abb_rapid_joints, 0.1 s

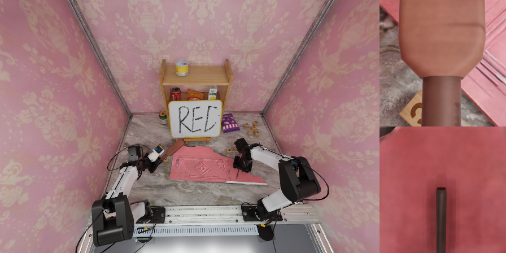R joints 15 92 49 -46 0 39, 241 -241 26, 0 0 -100, -41 -91 0, 44. L joints 10 70 33 -25 37 49, 275 250 99, 49 -53 -69, -75 -66 -2, 24. Camera -92 69 894, 62 0 -79, -1 -100 -1
T_ROB_R: MoveAbsJ [15.1,91.8,48.7,-46.4,0.3,39.3], vmax, fine, tool0;
T_ROB_R: g_MoveTo 44.0;
T_ROB_L: MoveAbsJ [9.9,69.6,33.1,-24.6,36.9,48.9], vmax, fine, tool0;
T_ROB_L: g_MoveTo 23.8;

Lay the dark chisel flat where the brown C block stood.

T_ROB_R: MoveAbsJ [15.1,92.7,47.7,-45.2,0.2,39.3], vmax, fine, tool0;
T_ROB_R: g_MoveTo 39.6;
T_ROB_L: MoveAbsJ [9.9,69.7,33.1,-24.6,37.0,48.9], vmax, fine, tool0;
T_ROB_L: g_MoveTo 0.0;
